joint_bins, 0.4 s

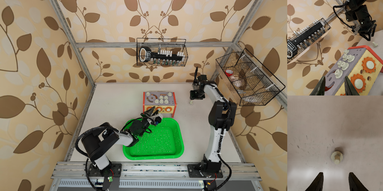R joints -4 127 112 -58 -1 -5, 504 -339 85, 29 1 -96, 1 -100 0, 43. L joints -51 97 31 75 -14 46, 313 -8 212, 80 -59 14, -35 -64 -68, 33. Camera -112 57 875, 63 2 -77, 1 -100 -1

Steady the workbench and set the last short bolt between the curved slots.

128 128 128 128 128 128 117 128 128 128 128 128 128 92
